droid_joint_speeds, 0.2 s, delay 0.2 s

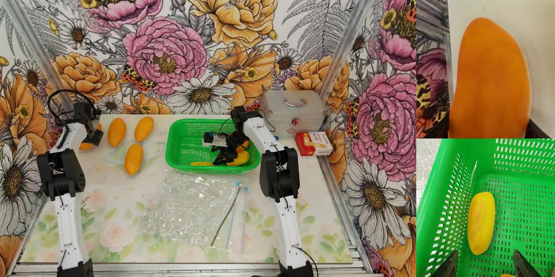R joints 13 140 126 -71 -39 -82, 458 -91 82, -6 63 -77, 99 11 1, 65. L joints 12 148 131 -40 -15 28, 599 473 38, 46 35 -82, -10 -89 -44, 67. Camera -136 -47 878, 65 -2 -76, -1 -100 1

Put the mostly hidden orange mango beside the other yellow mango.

[0.00, 0.00, 0.00, 0.00, 0.00, 0.00, 0.32, 0.00, -0.01, -0.01, 0.01, 0.00, 0.00, 0.72]
